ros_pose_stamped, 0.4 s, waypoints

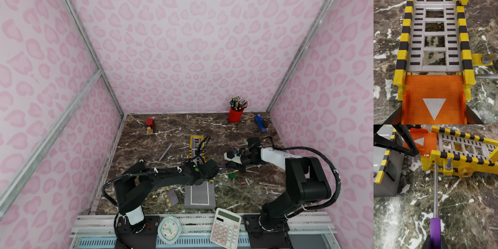R 266 -159 65, 6 76 -65, 100 -7 1, 11. L 236 15 72, 55 -4 -84, -7 -100 0, 65. Camera -122 59 876, 65 1 -76, -1 -100 -2
right_pose: {position: {x: 0.2656, y: -0.1589, z: 0.0650}, orientation: {x: -0.663, y: -0.621, z: -0.310, w: 0.281}}
right_gripper: {position: 0.0114}
left_pose: {position: {x: 0.2358, y: 0.0151, z: 0.0724}, orientation: {x: 0.958, y: -0.032, z: 0.285, w: 0.009}}
left_gripper: {position: 0.0649}

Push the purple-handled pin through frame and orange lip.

right_pose: {position: {x: 0.2601, y: -0.1574, z: 0.0610}, orientation: {x: -0.672, y: -0.612, z: -0.297, w: 0.292}}
right_gripper: {position: 0.0000}
left_pose: {position: {x: 0.2354, y: 0.0152, z: 0.0717}, orientation: {x: 0.958, y: -0.026, z: 0.286, w: 0.006}}
left_gripper: {position: 0.0520}
